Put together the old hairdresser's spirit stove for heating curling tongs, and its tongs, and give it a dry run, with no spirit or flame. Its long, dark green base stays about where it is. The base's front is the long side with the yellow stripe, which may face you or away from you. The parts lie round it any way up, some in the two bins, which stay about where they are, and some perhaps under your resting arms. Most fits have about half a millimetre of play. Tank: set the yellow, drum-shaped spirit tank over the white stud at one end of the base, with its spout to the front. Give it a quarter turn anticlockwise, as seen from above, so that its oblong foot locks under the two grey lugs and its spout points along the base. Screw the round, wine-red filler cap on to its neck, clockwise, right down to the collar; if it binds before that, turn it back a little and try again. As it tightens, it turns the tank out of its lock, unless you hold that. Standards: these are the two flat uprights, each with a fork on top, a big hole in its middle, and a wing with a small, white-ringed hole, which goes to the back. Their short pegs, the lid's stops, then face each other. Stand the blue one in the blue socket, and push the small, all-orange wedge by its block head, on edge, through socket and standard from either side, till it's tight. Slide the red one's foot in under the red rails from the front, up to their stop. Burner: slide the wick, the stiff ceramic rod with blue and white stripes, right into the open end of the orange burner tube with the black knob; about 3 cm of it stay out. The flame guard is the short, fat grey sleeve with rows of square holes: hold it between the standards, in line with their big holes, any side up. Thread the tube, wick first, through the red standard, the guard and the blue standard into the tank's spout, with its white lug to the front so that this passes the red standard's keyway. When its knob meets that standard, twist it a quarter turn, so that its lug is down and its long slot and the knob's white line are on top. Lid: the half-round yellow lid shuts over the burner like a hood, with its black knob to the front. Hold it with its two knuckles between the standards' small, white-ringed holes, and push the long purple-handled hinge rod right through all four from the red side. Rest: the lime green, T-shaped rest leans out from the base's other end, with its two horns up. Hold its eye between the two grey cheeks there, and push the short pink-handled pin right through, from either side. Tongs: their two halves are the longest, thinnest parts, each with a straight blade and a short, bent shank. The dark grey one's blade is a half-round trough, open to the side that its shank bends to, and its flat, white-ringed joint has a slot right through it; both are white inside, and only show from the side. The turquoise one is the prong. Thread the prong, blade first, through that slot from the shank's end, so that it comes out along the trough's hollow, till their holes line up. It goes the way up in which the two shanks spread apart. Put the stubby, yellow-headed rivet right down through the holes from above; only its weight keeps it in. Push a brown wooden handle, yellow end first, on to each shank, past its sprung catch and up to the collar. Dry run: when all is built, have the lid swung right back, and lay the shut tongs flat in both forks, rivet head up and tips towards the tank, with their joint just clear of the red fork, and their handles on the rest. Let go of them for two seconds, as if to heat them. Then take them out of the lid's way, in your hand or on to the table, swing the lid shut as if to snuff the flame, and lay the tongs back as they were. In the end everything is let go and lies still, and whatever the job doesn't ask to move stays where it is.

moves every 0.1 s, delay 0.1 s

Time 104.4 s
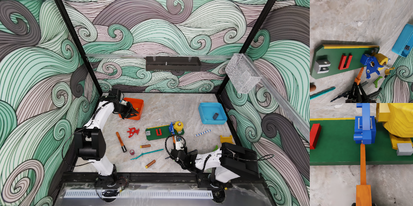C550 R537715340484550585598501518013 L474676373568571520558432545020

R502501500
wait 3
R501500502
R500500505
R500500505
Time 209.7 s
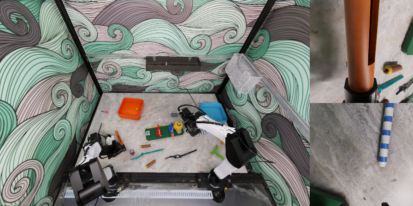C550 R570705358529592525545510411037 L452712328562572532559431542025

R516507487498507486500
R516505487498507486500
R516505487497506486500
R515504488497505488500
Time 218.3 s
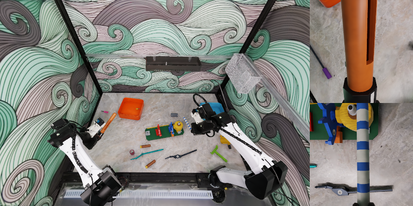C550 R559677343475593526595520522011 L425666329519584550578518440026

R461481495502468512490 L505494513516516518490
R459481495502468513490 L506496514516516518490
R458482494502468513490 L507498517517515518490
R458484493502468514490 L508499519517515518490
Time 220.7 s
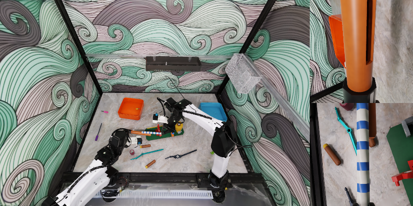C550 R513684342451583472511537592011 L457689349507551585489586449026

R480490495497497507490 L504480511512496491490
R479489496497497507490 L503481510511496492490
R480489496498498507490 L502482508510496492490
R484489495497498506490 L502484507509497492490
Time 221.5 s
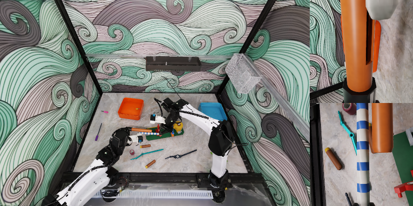C550 R510685342451582471508538592011 L458686351507544590495590456026

R489490495497499506490 L501495502502500498490
R492493495497500505490
R495496497498500503490
R498498499
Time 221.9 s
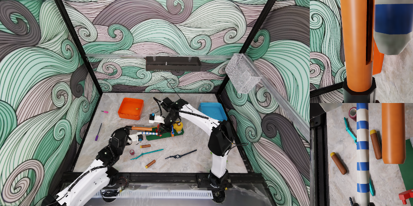C550 R507683340448579469506540591011 L459684352507541591498591459026

hold
hold
hold
hold
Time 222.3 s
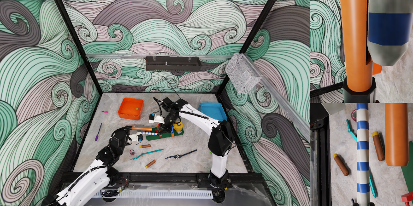C550 R507682340447578468506541591011 L459684352507541591498591459026

R506500501
R512500501
R524501501
R535501499
R547499499
R551493497503499500490
R552491494503498501490
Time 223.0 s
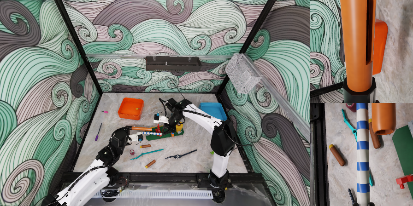C550 R516685342447579468508542590011 L459684352507541591498591459026

R550493491503497500490
R537496490502497499490
R534498494501497499490
R531499497501497499490
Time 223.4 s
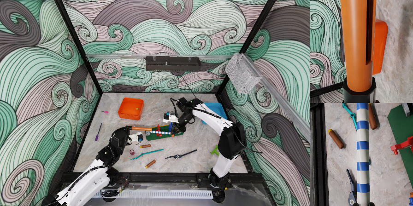C550 R528683342446579470508540591011 L459684352507541591497591459026

R531500497500498498490
R525500499500498498490
R518500500500497497490
R515501502500497497490
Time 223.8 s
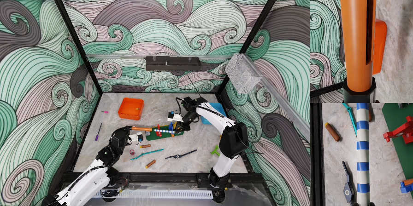C550 R535683344445578471508539592011 L459684352507541591497591459026

R510501503500497497490
R506503504499498496490
R502505502499498496490
R502504501499498496490
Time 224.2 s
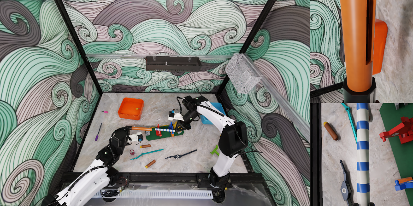C550 R535683346445578471506538592011 L459684352507541591497591459026

R502504499499499496490
R500503499499499495490
R501503498499499495490
R502504498499499495490
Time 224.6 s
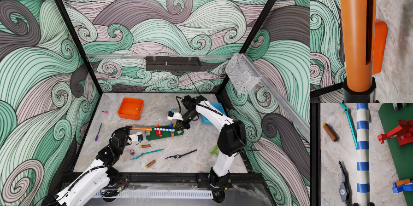C550 R534683347445578471506538592011 L459684352507541591497591459026

R505504498499500495490
R506504498499500495490
R506505498499500495490
R506504498499500496490
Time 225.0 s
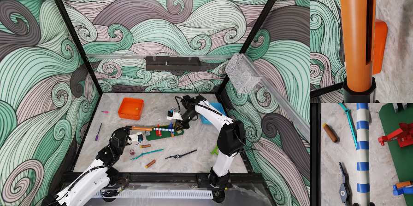C550 R533683347445578471506538592011 L459684352507541591497591459026

R506504498499500496490
R505503498498500497490
R504502498
R502501498
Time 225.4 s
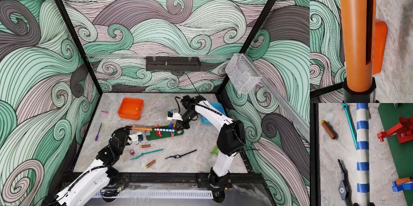C550 R535684347448580471507538592011 L459684352507541591497591459026

hold
hold
hold
hold
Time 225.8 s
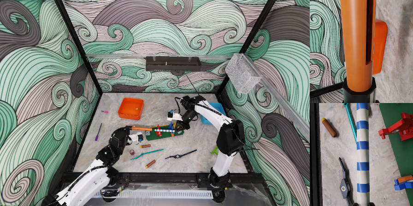C550 R535684346449580470507539592011 L459684352507541591497591459026

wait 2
R497499500
R494499500
R493499500500500502490
R490500499
R488500499499501502490
R488500500
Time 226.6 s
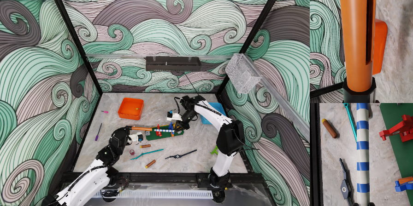C550 R534684346449580469507540592011 L459684352507541591497591459026

R490500501500501503490
R492500502500501503490
R493500502500500503490
R494500502500500503490
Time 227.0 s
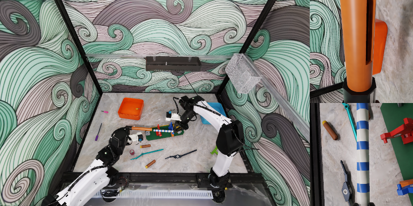C550 R533684345449580469508540591011 L459684352507541591497591459026

R494500502500500503490
R494500501500500503490
R495500501
R497500500
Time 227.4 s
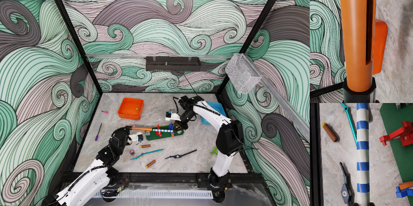C550 R532684346448580470508540591011 L459684352507541591497591459026

hold
hold
hold
hold
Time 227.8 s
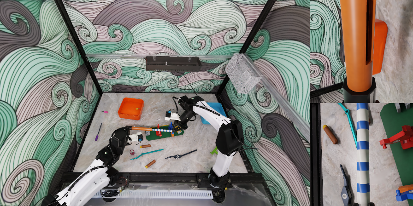C550 R531684346447579470507540591011 L459684352507541591497591459026

R499501499500500500508
R498500499
R496500499
R495500499
R493500500
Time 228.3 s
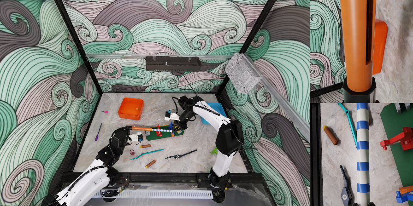C550 R530684346447579470507540591012 L459684352507541591497591459026

R492500501
R492500502
R493501503501500499500
R494502504502500497500
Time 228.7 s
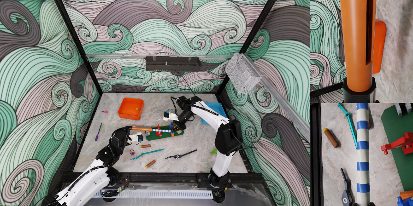C550 R528684346446579469507540591012 L459684352507542591497591458026

R493502504502500497500
R493501504502500497500
R495501503502500497500
R496501503502500497500
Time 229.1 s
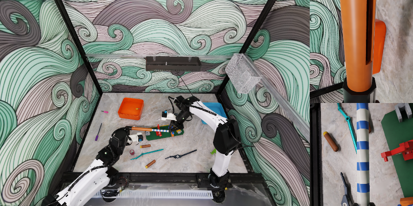C550 R525684346447579469507540591012 L459684352507542590496591458026

R495501503502500497500
R495501504502500497500
R495502504502500497500
R495502504502500497500
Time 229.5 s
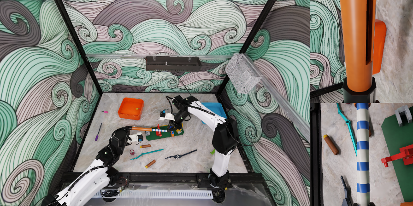C550 R523684346447579469507540591012 L459684352507542591497591458026

R496502503502500497500
R495502503502500497500
R494502503502500497500
R495503504503500498500
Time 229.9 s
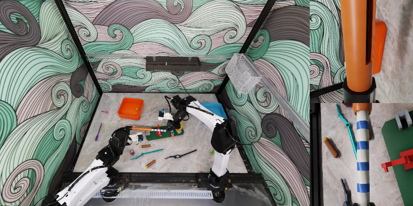C550 R520684347447579469507541591012 L459684352507542591497591458026

R495503503503500498500
R495503503502500497500
R495502503502500497500
R494502504502500497500
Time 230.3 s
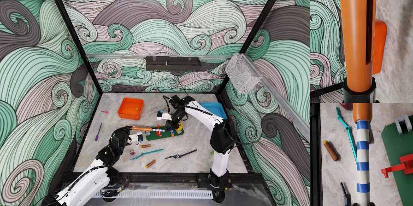C550 R518684347446579469507540591012 L459684352507542591497591459026

R494503503502500497500
R495503503502500497500
R495503503502500497500
R494503503502500497500
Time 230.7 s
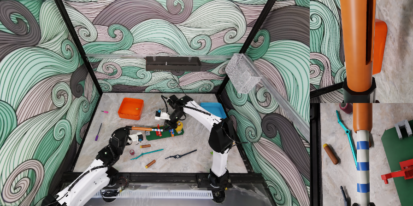C550 R516684347447579469507540591012 L459684352507541591497591459026

R495503503502500497500
R494503503502500498500
R493503504502500498500
R494503504502500498500
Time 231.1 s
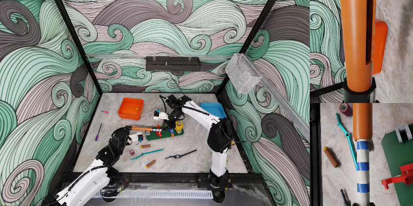C550 R514684347447579469507540591012 L459684352507541591497591459026

R493503504503500498500
R493503503503500498500
R493503504503500498500
R492503504503500498500
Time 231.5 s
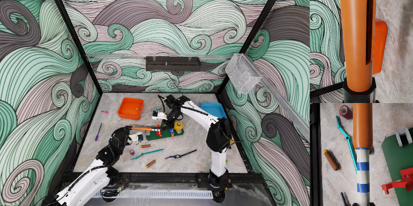C550 R511684347446579469507541591012 L459684352507541591497591459026

R491503504503500498500
R492502504503500498500
R492502504503500498500
R492502504503500498500
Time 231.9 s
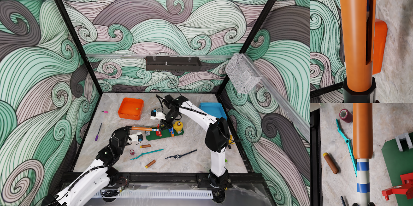C550 R509684347447579469507540591012 L459684352507541591497591459026

R493502504503500498500
R492503504503500498500
R492503504503500498500
R492502504503500498500
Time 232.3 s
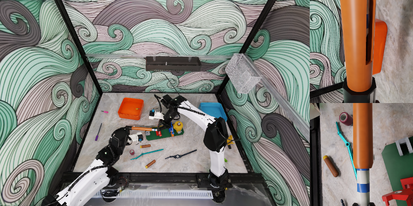C550 R507684348447579469507540591012 L459684352507541591497591459026

R492503504503500498500
R491503504503500498500
R493502504503500498500
R493502504503500498500
